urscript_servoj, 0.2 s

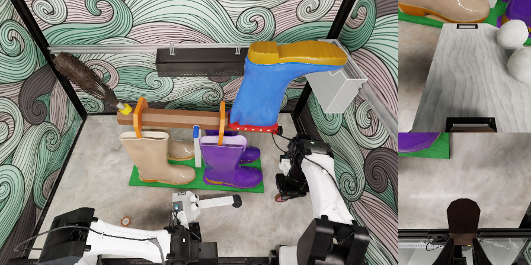R joints -11 79 70 -84 1 -11, 201 -344 155, -7 1 -100, -1 -100 -1, 22. L joints -89 99 64 -55 -43 -96, 124 8 89, 68 3 -74, 11 -99 7, 67. Camera -127 -56 888, 64 1 -77, 0 -100 -1
servoj([-0.1923, 1.3820, 1.2141, -1.4743, 0.0145, -0.1840]) # right
rq_move(195) # right
servoj([-1.5526, 1.7314, 1.1238, -0.9609, -0.7512, -1.6715]) # left
rq_move(73) # left

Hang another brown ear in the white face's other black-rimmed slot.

rq_move(209) # right
servoj([-1.6033, 1.8511, 1.0346, -0.7872, -1.0142, -1.6303]) # left
rq_move(185) # left
